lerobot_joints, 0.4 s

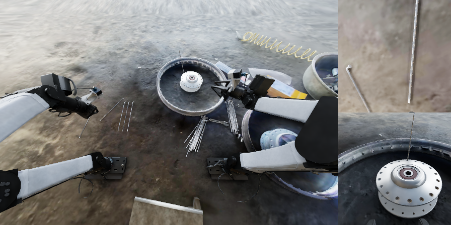R joints -16 98 45 21 -64 -28, 408 -266 143, 61 76 -23, 78 -63 -2, 39. L joints 19 81 53 -46 0 52, 272 406 85, 26 9 -96, -50 -84 -22, 23. Camera 50 -9 562, 41 0 -91, 1 -100 0
{"right_j1.pos": -15.9, "right_j2.pos": 98.0, "right_j3.pos": 45.3, "right_j4.pos": 21.4, "right_j5.pos": -63.8, "right_j6.pos": -27.7, "right_grip.pos": 42, "left_j1.pos": 19.4, "left_j2.pos": 80.5, "left_j3.pos": 52.9, "left_j4.pos": -46.3, "left_j5.pos": 0.4, "left_j6.pos": 51.5, "left_grip.pos": 24}

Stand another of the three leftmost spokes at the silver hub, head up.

{"right_j1.pos": -15.9, "right_j2.pos": 98.0, "right_j3.pos": 45.3, "right_j4.pos": 21.4, "right_j5.pos": -63.8, "right_j6.pos": -27.7, "right_grip.pos": 43, "left_j1.pos": 19.6, "left_j2.pos": 79.9, "left_j3.pos": 52.8, "left_j4.pos": -49.0, "left_j5.pos": 0.3, "left_j6.pos": 52.3, "left_grip.pos": 24}
